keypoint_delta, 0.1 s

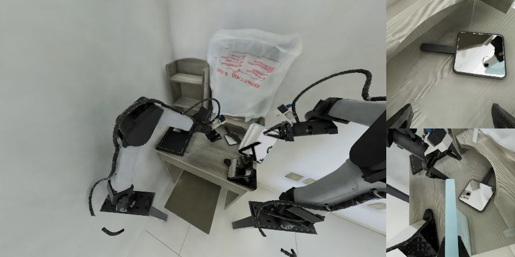R 332 388 338, -76 55 34, 58 35 73, 10. L 131 510 454, 68 66 30, 36 6 -93, 86. Camera 564, -2 72 70, 100 3 0

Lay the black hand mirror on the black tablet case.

R500500500505503507494496493 L521499502499492463516511478
